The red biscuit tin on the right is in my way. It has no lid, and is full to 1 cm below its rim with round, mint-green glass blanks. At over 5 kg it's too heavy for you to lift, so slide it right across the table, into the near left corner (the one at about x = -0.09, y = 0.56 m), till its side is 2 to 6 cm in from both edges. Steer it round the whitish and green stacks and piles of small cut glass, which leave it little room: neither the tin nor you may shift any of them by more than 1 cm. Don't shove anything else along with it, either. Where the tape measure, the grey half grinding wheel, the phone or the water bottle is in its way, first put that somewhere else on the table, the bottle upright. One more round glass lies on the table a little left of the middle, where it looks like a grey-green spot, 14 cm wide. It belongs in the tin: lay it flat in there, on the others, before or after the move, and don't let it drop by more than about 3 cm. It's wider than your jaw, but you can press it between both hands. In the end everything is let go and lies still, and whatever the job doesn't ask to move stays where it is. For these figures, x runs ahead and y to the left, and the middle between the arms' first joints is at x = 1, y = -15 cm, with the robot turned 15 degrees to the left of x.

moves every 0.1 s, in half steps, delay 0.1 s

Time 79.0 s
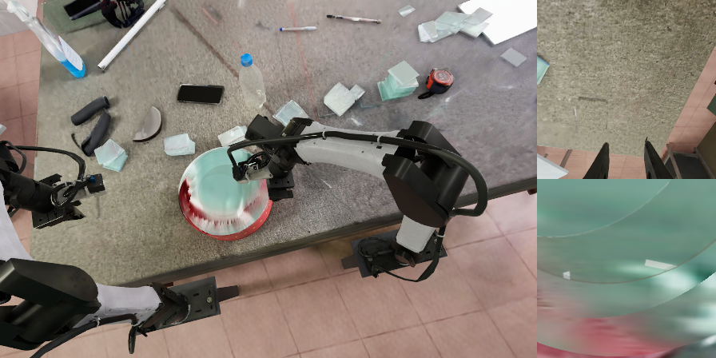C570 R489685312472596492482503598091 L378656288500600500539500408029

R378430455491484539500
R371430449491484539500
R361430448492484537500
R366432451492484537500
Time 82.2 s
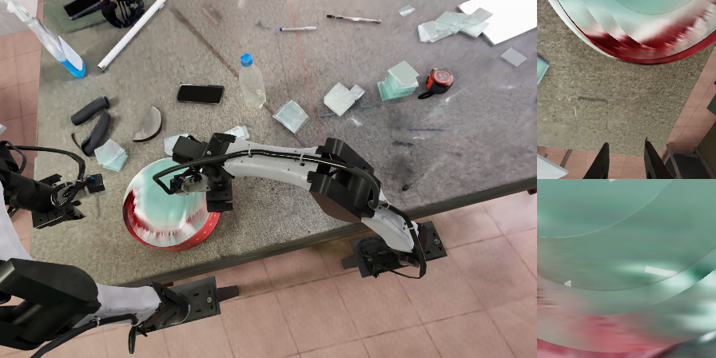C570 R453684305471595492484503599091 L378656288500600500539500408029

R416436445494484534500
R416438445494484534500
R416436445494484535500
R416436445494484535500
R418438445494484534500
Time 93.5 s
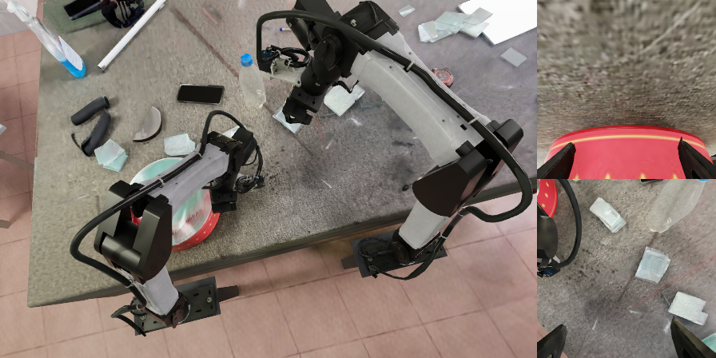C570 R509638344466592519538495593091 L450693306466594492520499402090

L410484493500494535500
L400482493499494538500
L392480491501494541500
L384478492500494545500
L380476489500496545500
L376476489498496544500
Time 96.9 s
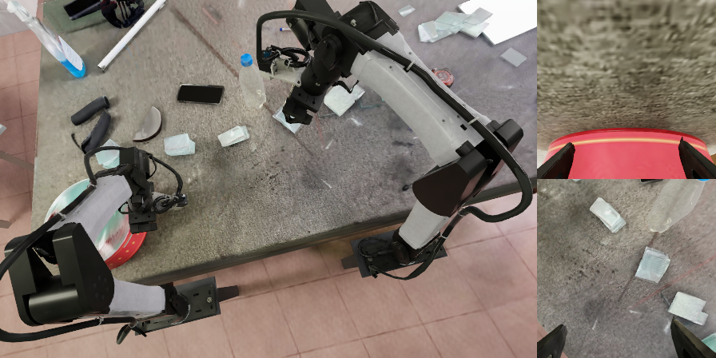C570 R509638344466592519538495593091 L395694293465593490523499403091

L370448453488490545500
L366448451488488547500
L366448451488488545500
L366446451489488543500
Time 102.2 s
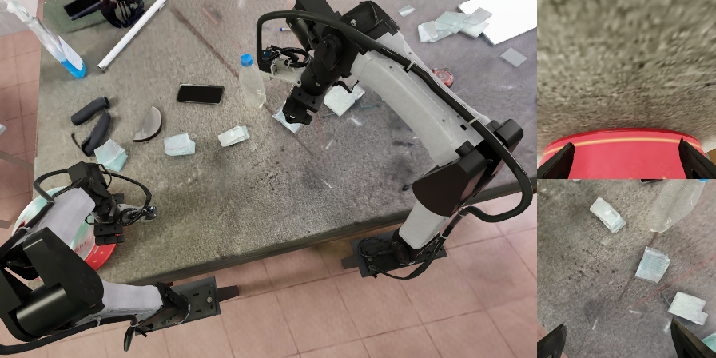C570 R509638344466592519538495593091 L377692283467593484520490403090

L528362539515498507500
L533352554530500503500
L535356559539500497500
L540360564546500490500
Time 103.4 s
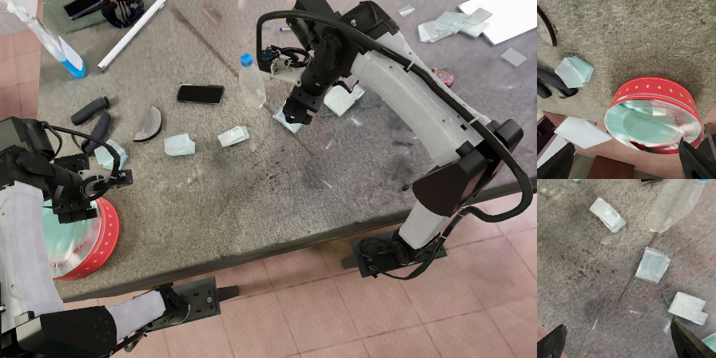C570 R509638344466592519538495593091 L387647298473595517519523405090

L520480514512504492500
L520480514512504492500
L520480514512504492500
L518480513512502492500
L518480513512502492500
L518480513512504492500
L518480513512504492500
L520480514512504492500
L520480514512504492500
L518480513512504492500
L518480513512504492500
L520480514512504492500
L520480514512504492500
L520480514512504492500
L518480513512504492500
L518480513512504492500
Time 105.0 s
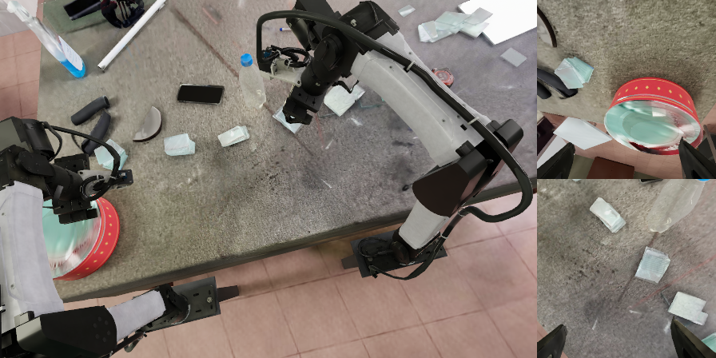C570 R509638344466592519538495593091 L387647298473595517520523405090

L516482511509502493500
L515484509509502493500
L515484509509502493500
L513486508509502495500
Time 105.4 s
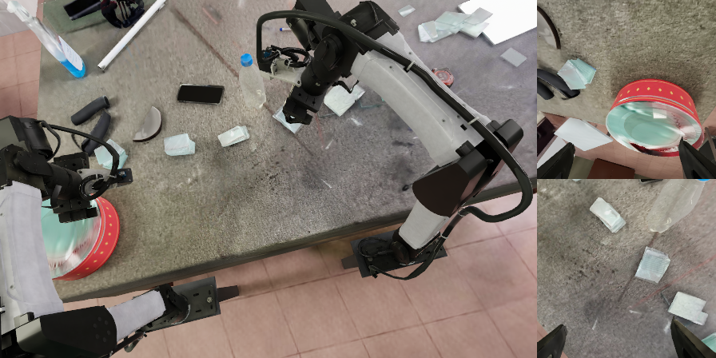C570 R509638344466592519538495593091 L388646298474595519520524405090

L513486508509502495500
L513486508509502495500
L513486508509502495500
L513486508509502495500
L513486508507502495500
L511486506507502497500
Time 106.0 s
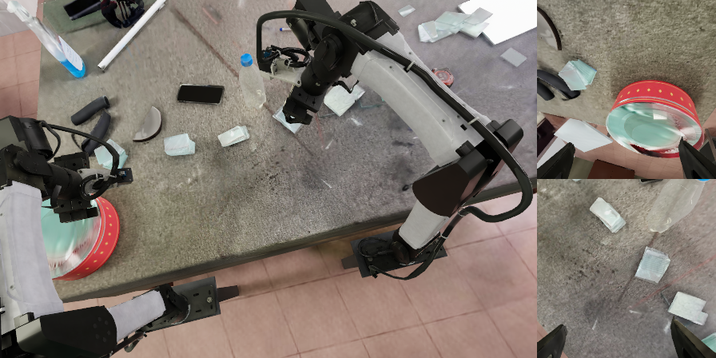C570 R509638344466592519538495593091 L388646299475595520520525405090

L509488506507502497500
L508492503
L508494503
L506494501
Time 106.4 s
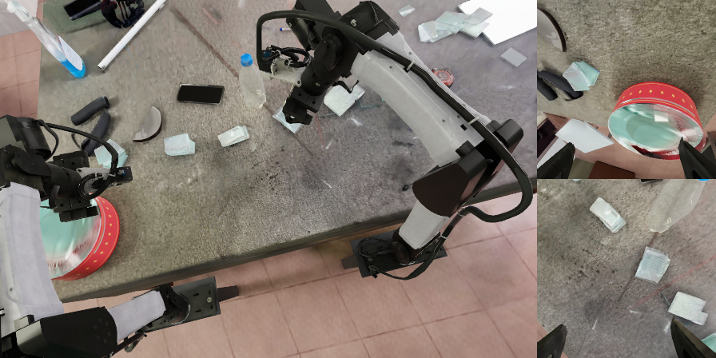C570 R509638344466592519538495593091 L389645299476595521520526406090

L506494501
L506494501
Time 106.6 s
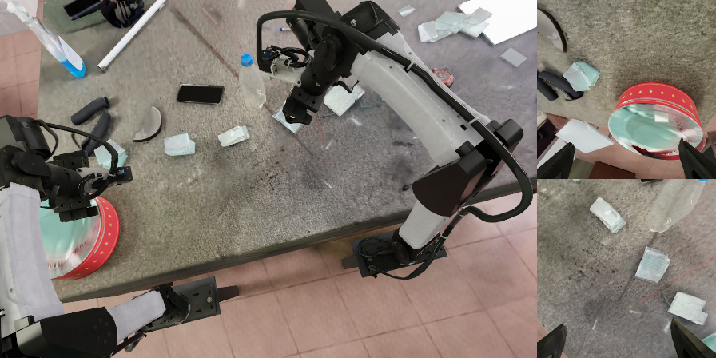C570 R509638344466592519538495593091 L389645299476595521520526406090

done
